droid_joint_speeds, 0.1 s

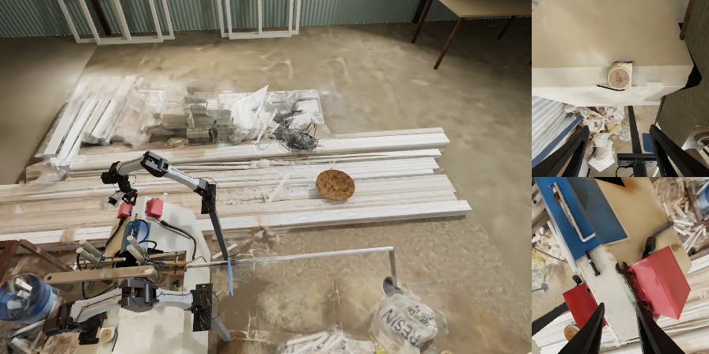R joints -6 137 116 -73 -22 -67, 453 -290 45, -2 38 -92, 87 -45 -21, 42. L joints 11 122 112 -82 -1 12, 396 391 128, -2 3 -100, -2 -100 -3, 81. Camera -273 641 1414, -5 -61 -79, -100 9 0

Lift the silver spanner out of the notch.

[-0.28, 0.21, 0.23, -0.17, -0.37, 0.20, 0.55, 0.00, 0.00, 0.00, 0.00, 0.00, 0.00, 0.13]
